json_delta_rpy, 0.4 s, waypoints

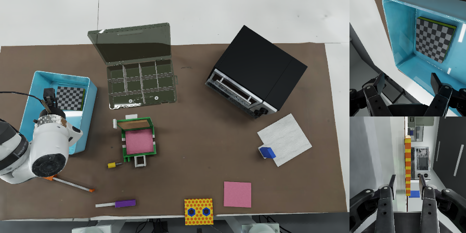R 78 -96 -2, 100 -2 1, -1 0 100, 39. L 627 463 168, 64 41 -65, -74 11 -66, 80. Camera 458 19 877, 14 -1 -99, -1 -100 1

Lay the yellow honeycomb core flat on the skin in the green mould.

{"right": {"position": {"x": 32.7, "y": 3.7, "z": 1.7}, "rotation": {"roll": -0.5, "pitch": 0.1, "yaw": 1.6}}, "left": {"position": {"x": 0.1, "y": 0.0, "z": -0.1}, "grip": 0.91}}
